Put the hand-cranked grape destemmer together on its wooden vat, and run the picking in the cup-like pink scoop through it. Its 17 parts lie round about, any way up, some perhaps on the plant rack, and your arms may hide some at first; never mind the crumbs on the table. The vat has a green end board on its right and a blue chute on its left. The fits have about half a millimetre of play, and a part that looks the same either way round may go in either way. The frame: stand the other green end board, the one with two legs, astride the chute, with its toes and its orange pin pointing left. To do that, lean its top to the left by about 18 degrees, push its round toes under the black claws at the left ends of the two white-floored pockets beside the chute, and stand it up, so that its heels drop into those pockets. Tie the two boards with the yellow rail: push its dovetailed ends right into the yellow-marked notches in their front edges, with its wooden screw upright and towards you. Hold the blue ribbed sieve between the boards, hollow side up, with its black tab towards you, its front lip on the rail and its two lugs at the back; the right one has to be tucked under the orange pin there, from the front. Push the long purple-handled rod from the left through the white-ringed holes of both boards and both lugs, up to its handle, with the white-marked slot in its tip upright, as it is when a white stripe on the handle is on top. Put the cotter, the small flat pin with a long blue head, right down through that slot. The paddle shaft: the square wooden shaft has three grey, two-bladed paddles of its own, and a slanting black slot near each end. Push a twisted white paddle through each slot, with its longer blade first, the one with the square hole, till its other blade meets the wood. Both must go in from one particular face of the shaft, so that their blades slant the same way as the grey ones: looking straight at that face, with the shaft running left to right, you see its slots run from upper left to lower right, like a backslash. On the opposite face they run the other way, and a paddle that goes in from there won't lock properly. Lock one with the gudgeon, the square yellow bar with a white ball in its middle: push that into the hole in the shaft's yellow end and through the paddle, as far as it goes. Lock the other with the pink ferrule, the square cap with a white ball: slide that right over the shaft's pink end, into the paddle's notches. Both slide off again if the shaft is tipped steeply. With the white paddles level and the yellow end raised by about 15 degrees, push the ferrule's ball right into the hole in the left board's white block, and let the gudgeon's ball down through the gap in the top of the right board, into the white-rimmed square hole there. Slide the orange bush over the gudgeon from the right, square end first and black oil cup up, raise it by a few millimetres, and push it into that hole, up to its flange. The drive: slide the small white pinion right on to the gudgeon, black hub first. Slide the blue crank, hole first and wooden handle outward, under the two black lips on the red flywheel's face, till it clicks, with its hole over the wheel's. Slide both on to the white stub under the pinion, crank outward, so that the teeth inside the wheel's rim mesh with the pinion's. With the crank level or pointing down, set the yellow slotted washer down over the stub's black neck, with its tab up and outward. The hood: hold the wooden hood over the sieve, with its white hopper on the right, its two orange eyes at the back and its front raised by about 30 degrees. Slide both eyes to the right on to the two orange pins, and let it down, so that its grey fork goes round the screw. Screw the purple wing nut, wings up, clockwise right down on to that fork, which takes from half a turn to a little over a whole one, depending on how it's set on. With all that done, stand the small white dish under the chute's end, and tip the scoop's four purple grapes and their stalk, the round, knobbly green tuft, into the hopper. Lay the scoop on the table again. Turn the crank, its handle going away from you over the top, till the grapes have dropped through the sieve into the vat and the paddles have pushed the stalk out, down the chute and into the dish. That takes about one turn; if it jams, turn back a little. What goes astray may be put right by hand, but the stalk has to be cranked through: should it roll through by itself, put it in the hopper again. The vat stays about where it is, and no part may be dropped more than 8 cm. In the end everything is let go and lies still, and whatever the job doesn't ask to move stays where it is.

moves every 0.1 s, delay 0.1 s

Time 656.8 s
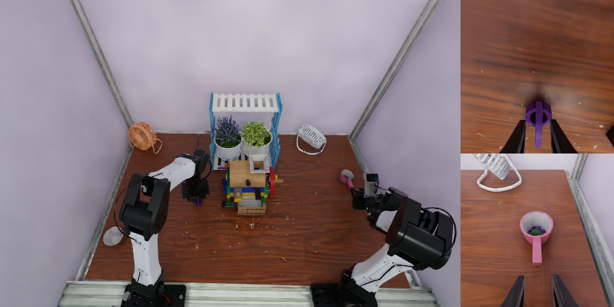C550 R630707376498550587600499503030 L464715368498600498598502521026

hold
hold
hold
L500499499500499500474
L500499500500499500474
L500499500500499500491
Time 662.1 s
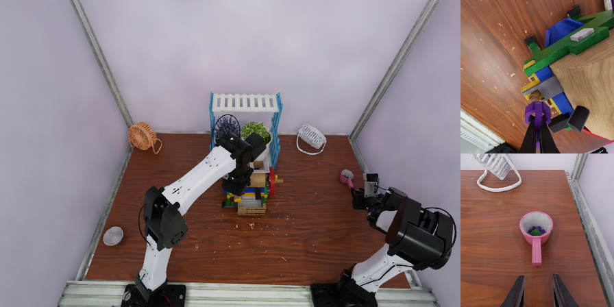C550 R630706376498550587600499503030 L504675356504600507549492587005

L499510500498499502496
L499507499
L499507500
L500500500500500500496
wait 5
L499500500
L499500499
hold
hold
L499501499
L500502500
L500502500
L500502500
L500502500
L500502500
L500502500
L500500500
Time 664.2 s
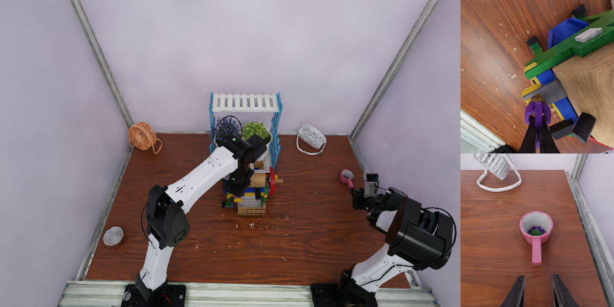C550 R630707376498550587600499503030 L504678356503600505549494587005

hold
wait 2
L501500500500500500514
L501500501500500500506
hold
hold
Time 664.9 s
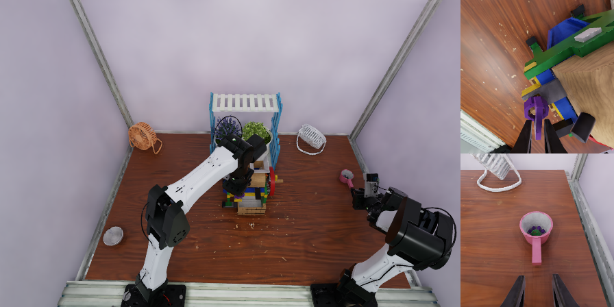C550 R630707376498550587600499503030 L504678356503600505549494587012

hold
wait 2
L500500500501515500500
L499499500502531500500
L499499500503543501500
L499499499503550502500
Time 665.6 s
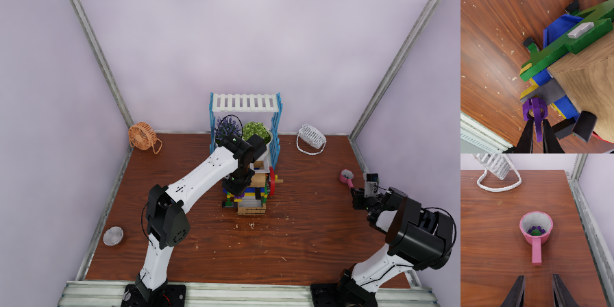C550 R630707376498550587600499503030 L504679357502600505561494579011

L500497498503553502500
L500496497504555502500
L500496497504556502500
L500496497504556502500
L500494497504557502500
